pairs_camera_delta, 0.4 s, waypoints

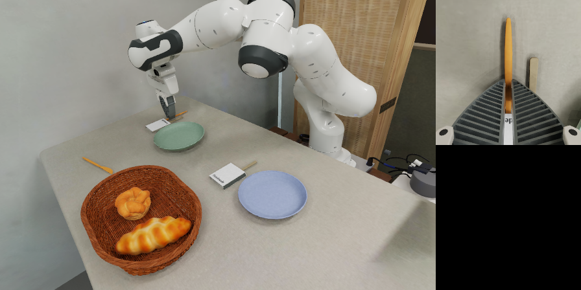R -201 -124 1122, 14 81 57, 61 39 -69, 7. Camera 514, -11 -82 -56

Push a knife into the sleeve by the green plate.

position x=-1 y=+1 z=-1 rotation rx=-0.2 ry=+0.0 rz=+0.0 grip=+15
